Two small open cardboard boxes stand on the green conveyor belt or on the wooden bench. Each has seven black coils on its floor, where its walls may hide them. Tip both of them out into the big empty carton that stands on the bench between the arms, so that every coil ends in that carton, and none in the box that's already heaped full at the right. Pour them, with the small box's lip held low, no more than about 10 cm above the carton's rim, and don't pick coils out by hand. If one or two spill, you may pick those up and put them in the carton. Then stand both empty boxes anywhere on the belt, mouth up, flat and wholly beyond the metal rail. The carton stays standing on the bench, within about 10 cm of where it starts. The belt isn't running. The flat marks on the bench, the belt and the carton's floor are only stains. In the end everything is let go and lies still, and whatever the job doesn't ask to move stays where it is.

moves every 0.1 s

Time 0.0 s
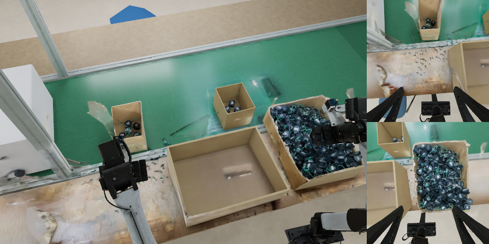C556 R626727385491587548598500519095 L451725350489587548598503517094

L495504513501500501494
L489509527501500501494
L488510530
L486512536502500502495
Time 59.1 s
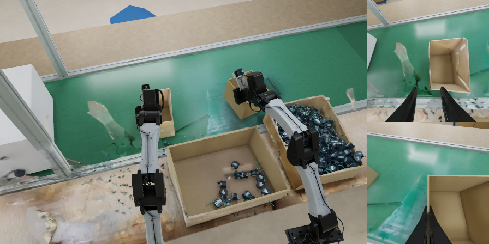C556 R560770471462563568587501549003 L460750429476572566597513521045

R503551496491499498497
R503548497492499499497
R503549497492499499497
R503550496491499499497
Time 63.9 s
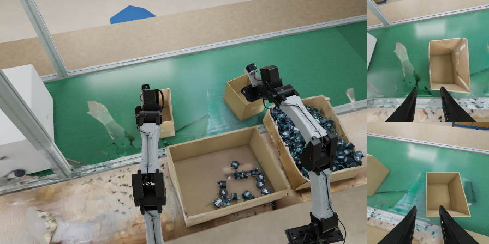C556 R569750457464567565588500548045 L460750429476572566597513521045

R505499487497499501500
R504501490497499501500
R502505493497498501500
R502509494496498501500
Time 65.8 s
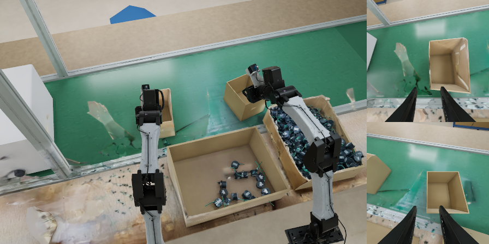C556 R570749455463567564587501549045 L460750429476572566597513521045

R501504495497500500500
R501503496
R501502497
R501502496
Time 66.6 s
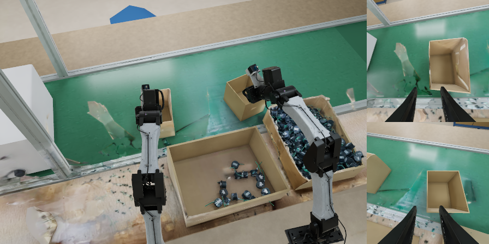C556 R570749455463567564587501549045 L460750429476572566597513521045

R500502496
R501502496
R501502497
R501502497
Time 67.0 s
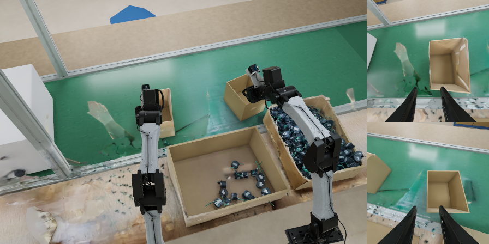C556 R570749455463567564587501549045 L460750429476572566597513521045

R501502496
R501502496
R501503496
R501503497
R501502496
done
